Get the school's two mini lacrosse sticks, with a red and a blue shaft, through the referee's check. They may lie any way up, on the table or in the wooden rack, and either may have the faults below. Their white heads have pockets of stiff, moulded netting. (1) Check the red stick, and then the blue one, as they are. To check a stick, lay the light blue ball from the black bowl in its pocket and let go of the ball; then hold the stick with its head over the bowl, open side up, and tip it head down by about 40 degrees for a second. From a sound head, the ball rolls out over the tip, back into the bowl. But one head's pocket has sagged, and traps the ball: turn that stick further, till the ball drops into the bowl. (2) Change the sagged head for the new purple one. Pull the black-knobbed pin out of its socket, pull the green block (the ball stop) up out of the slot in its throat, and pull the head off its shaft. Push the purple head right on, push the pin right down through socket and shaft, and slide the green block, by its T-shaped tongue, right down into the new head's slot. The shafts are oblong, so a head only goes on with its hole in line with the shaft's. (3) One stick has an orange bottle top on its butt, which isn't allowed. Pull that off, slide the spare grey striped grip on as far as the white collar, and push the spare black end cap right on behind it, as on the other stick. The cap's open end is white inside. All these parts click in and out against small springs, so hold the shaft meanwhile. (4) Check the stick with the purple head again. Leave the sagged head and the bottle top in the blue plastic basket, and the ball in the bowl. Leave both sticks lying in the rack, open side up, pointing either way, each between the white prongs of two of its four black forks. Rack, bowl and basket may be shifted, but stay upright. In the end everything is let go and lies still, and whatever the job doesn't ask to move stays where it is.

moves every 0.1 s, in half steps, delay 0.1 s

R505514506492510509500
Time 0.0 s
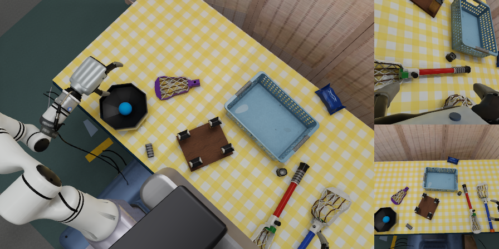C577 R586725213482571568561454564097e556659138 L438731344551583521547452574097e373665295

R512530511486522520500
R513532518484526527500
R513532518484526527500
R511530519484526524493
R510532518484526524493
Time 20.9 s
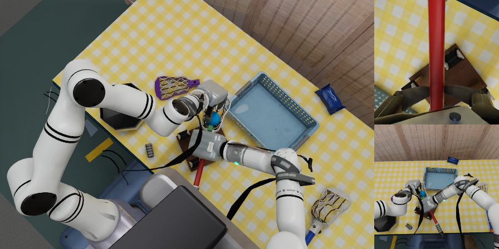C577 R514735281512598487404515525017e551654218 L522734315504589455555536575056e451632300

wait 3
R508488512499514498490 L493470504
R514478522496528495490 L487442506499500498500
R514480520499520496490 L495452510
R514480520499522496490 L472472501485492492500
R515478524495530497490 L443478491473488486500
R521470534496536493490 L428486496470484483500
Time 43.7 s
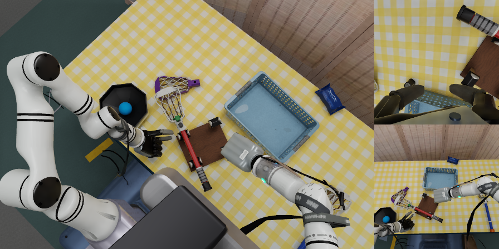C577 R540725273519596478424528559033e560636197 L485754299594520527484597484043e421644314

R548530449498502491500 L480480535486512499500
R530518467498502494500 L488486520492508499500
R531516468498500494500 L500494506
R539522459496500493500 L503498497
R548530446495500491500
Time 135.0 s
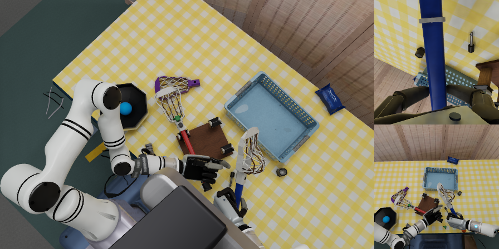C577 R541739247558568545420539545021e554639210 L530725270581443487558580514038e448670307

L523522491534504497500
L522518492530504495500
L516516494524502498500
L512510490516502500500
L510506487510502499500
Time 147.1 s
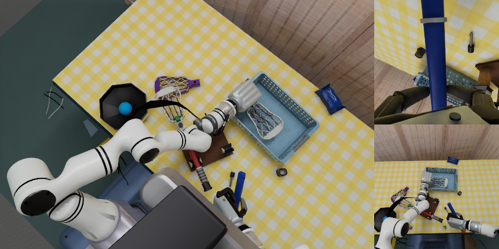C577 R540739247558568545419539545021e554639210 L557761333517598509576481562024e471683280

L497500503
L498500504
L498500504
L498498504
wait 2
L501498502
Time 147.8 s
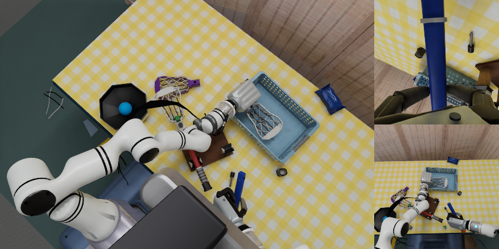C577 R540739247558568545419539545021e554639210 L556762334517598508576482562023e471683280

L501498502
hold
hold
L499502498501500502517
L499502498501500502517
L500502497500500500514
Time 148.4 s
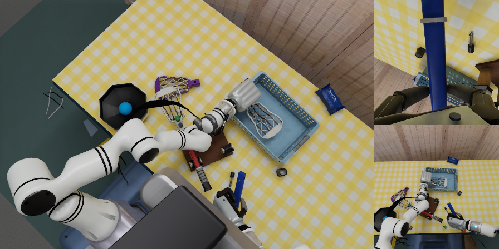C577 R540739247558568545419539545021e554639210 L556761334516598509576481562026e471683280

L502500499500500500505
hold
hold
hold
hold
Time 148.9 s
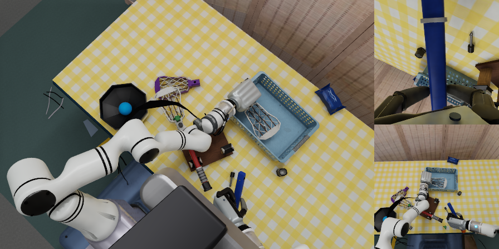C577 R540739247558568545419539545021e554639211 L556761334516598509576481562030e471682280

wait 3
R491494508497486500490 L493472501
R482488513493470498490 L484444503499496498500
R483484517495464494490 L470434526499484498505
R485488516495468494490 L453450537494476500505
R489492512495476497490 L454474529492478499500
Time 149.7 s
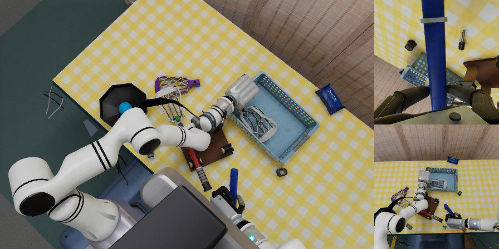C577 R537737249549570552413540528021e550635214 L551753336516598508572483568031e473670284

R488490510495474497490 L452480533493476498506
R483488511495470497490 L445484537492472499506
R486490512496476495490 L455486533492478499505
R486492512495476497490 L452490533493476498506
R483490511493472498490 L439498536492472499506e497480505
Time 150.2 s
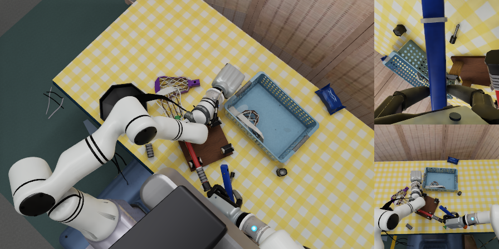C577 R533735252539572558410543507021e544632218 L539749343515599504557488582035e471662288

R486490512496476498490 L448502531493476501505e498484504
R486492512496476498490 L449502530496478501506
R485492510495472497490 L442508528493472498506
R486490512496476495490 L445510528496474498505
R485492510495476497490 L445516525496476498505
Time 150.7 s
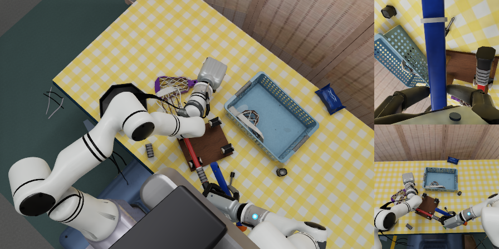C577 R529732254527574561412544485021e539632222 L526751350515599501537494593039e470660290

R483490511493472498490 L441524526496474498505
R486492512496476498490 L441524524494474500500
R486492512496478498490 L449524520497478500500
R487492509496478498490 L456522519497480500500
R487492509497480500490 L459524517497482500500
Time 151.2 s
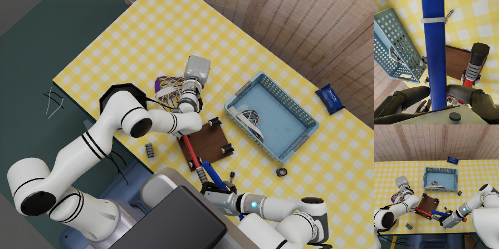C577 R526730257516577562417545466021e535633226 L514756355516599500519497598040e468663292

R490494506496484498490 L469518513497486500500
R493498504499490498490 L480512507500492500500
R494496505499490498490 L487514506
R493496504497488500490 L491516505500496500500
R492496506497488500490 L491516505
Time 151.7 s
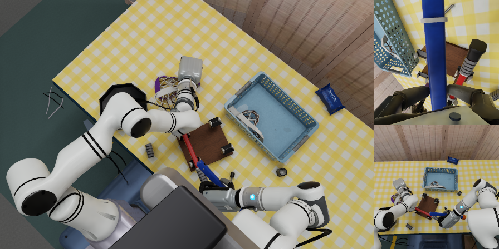C577 R524729258509578561422544455021e533635228 L508760357516599500510498599040e467666293

R493496504497490500490 L493516504
R494496505499490498490 L491518502
R492496506497490500490 L493516504500498500500
R494496505497490500490 L494514505
R496498501500494500490 L495508504
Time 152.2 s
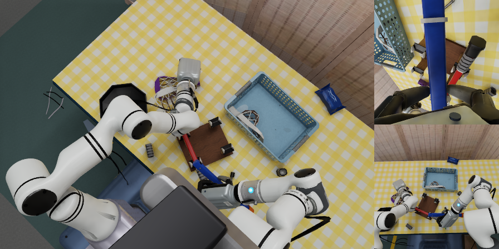C577 R522728260504580560427544448021e532637229 L507764357517599500509498600040e467670292

L494504502
L496502501
L497502503
L497502503
L495500504
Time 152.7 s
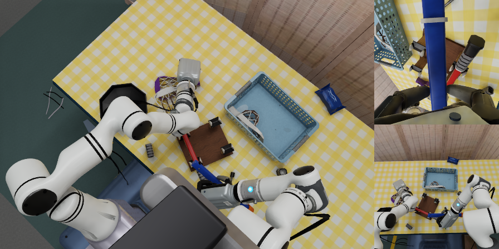C577 R522728260503580560428543446021e532638229 L507764357517599500509499600041e467671292

L496500501
hold
hold
hold
L500514503
L501528502
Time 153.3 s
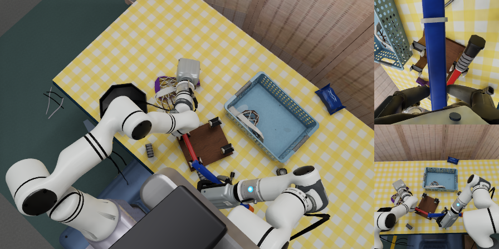C577 R522728260503580560428544446021e532638229 L507765358516599500508498600041e467672292

L500530494
L500524494
L500520497
L499522496
L500522494
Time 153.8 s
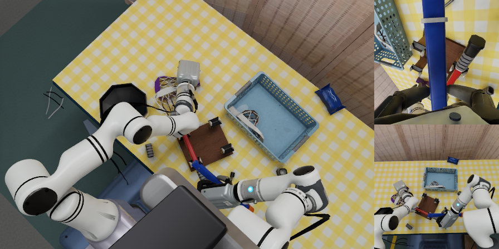C577 R522728260503580560428544446021e532638229 L507770358516599501508498600041e466678290

L500518497
L500518497
L499518496
L500512494499498498460
L500508494497500500460
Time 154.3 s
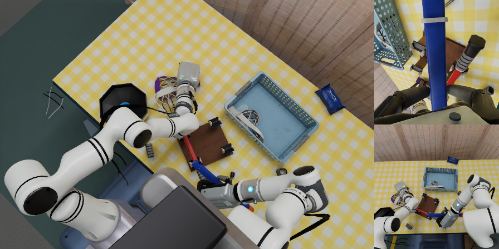C577 R522728260503580560428544446021e532638229 L507774358517599501508498600032e466682289

L500504497498500501481
L500504497500500500480
L500502497499500498480
L499502496
hold
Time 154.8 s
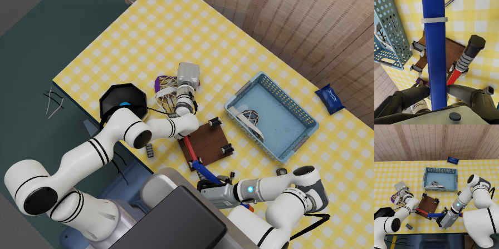C577 R522728260503580560428544446021e532638229 L507774358516599500508498600024e466682289

hold
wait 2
R491502523499500496490 L499472498
R482504547499502490490 L494442500497502503490
R481502542502500493490 L496442511
R484502534502498496490 L504440502498504504490
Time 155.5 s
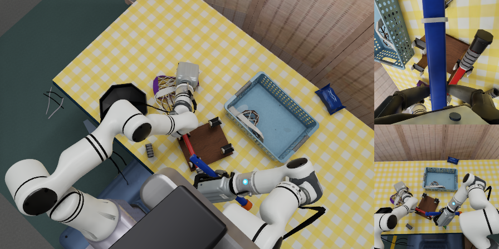C577 R520728265507580560429546447021e529638231 L506769357516599498509501600024e466673292

R485504539499500493490 L509440479488510508490
R478502548502500493490 L514420480488512508490
R485500531 L509446492494506502490
R488502523502500496490 L509454482491506505490
R491504526500502494490 L507446468485510510490
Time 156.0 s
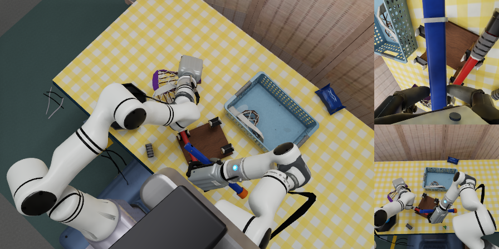C577 R517729273511579560431550447021e525640233 L507756353509599489516510598024e465656296

R486502533500500494490 L518426469482512507490
R490502522 L513450481490508503490
R494500508 L506458474488508505490
L497454456482512510490
L504442455481512506490
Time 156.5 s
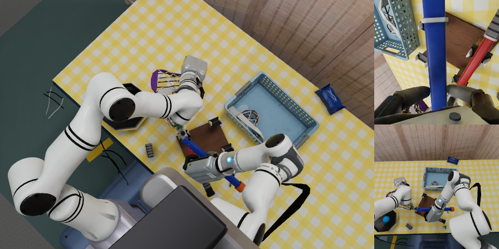C577 R515729278514579560433552448021e523642234 L508745344498597475524525594024e461643297

L500450450481512506490
L493456443480514507490
L489458444481514506490
L485460445482512507490e475460495
L479466442481514511490e478466495
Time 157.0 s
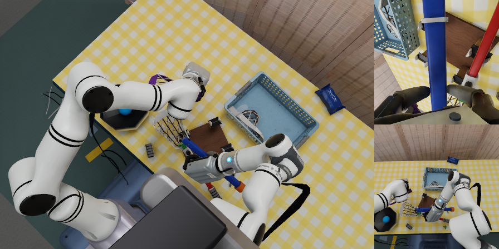C577 R515729278513579560433552447021e523642234 L506734330487590459534543584024e454632298

L481468443481512508490
L476468447482512510490
L467468446482516516490
L472476455485512513490
L468476459486512514490
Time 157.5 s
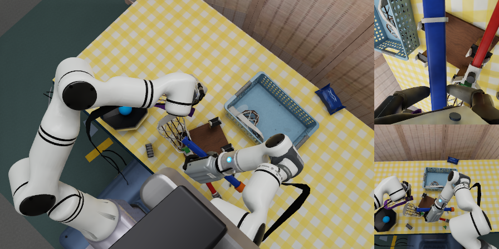C577 R515729278513579560432552447021e523642234 L500727315470580448539560570024e450626297

L457476458486518520490
L467480468489512515490
L472484474492510515490
L472484476493512516490
L475486474492510515490
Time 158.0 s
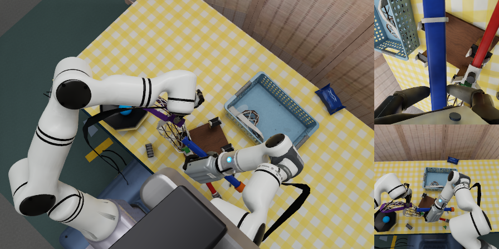C577 R515729278513579560432552447021e523642234 L492722306452569445538572558024e449625297

L479490478493508511490
L487494490498504507490
L498496488498504504490
L504498486498504504490
L505498485498504504490
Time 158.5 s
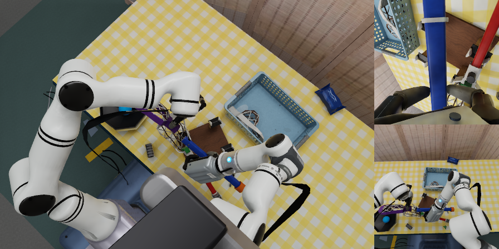C577 R515729278513579560432552447021e523642234 L489721301445563445536577552024e450626296

L502498487
L502498487498502504490
L502498487500504506490
L502498487
L500498494
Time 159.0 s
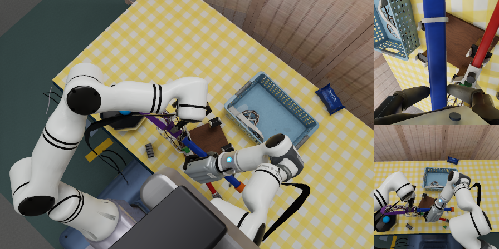C577 R515729278513579560432552447021e523642234 L491721298442561446535579550024e453627295

hold
hold
hold
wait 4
L506498498
L510498494502502499490
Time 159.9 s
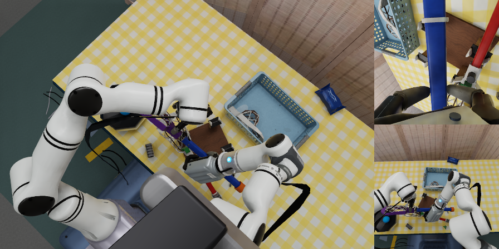C577 R515729278513579560432552448021e523642234 L491721297441560446535579551024e454627295

L513500491502504496490
L513500491
L515500493
L515502493
L511504491
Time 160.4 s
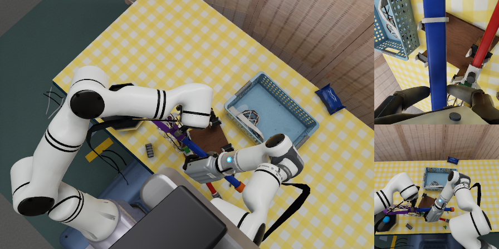C577 R515729278513579560432552448021e523642234 L494721295441562448537578551024e456627293

L511504491
L514506488
L518506484
L518508484
L517506486
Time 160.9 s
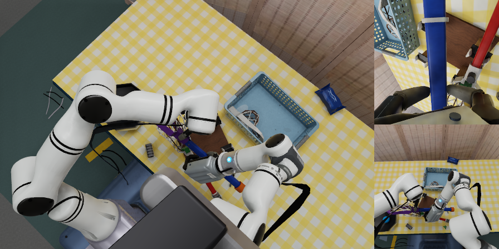C577 R515729278514579560432552448021e523642234 L497722293441562448537578551024e459628292

L514506488
L512504490
L512504490
L515504490
L512504490
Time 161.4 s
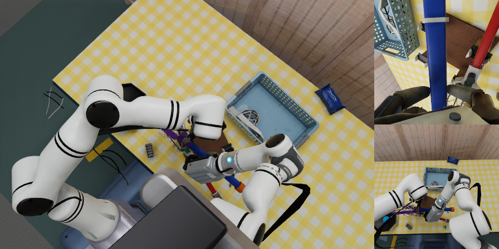C577 R515729278514579560432552447021e523642234 L500723290441562448537578551024e462630290

L508502494
L505502496
L505500496
L503500497
L503500497
L504500499
L504500499
L503500497
L503500497
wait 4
L503500497500500500524
L502500499500500500524
L502500499500500500519
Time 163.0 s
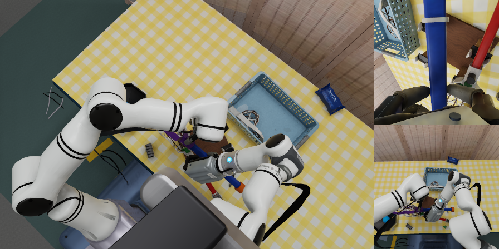C577 R515729278513579560432552448021e524642234 L502723289441562448537578551030e463631289

R503502497 L491500505503500503506
R505504496 L491500508
R504502499 L494500505
L498500504
R513494478505500503490 L515476493500498500500
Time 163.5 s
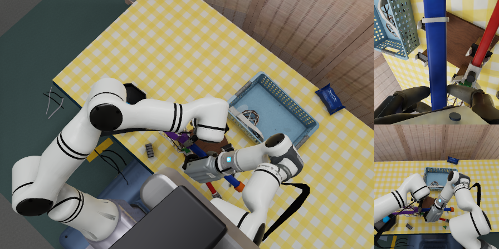C577 R515729278513579560432552448021e524641234 L501723289441562448537578551037e463630289

R525486455509498508490 L530452483499498498500
R524486464504500505490 L527462480
R526484462506500508490 L534474479496488493500
R528478450512498511490 L547474478495478488500
R534482445508500509490 L550474479494480487500
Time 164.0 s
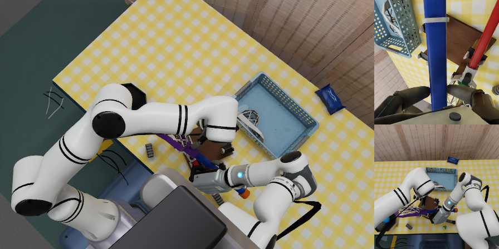C577 R519726269506574567431552449021e528636231 L508715286447563444536577553037e465630285

R530478449509500511490 L546482480494482487500
R532476444512498514490 L545486482494478487500
R536478441510500512490 L547488484494480487500
R535480442510500512490 L545490482494480487500
R533476440512498514490 L547490481493476485500
